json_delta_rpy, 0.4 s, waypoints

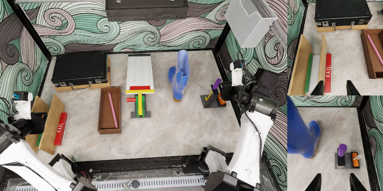R 261 -380 274, 77 1 -64, 1 -100 0, 41. L 168 357 270, 74 -1 -67, -2 -100 -1, 33. Camera -124 -23 853, 52 -2 -85, -5 -100 -1

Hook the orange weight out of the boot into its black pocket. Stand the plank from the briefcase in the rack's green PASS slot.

{"done": true}
